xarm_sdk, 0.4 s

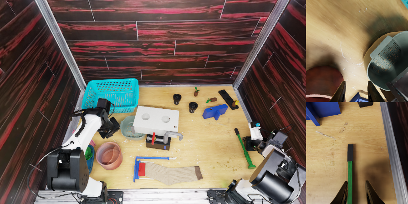R 278 -466 55, 69 -2 -73, -1 -100 2, 26. L 302 268 107, 21 -12 -97, 58 -78 22, 35. Camera -117 52 882, 63 0 -78, -1 -100 -1
right.set_servo_cartesian([277.7, -465.6, 55.3, 178.5, -43.5, 0.7])
right.set_gripper_position(231)
left.set_servo_cartesian([302.1, 268.3, 107.0, 167.2, -5.4, 37.7])
left.set_gripper_position(315)

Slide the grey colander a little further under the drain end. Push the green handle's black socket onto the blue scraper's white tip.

right.set_servo_cartesian([275.6, -461.7, 48.6, 180.3, -42.8, -0.3])
right.set_gripper_position(226)
left.set_servo_cartesian([305.6, 249.4, 102.1, 164.2, -0.8, 34.7])
left.set_gripper_position(321)
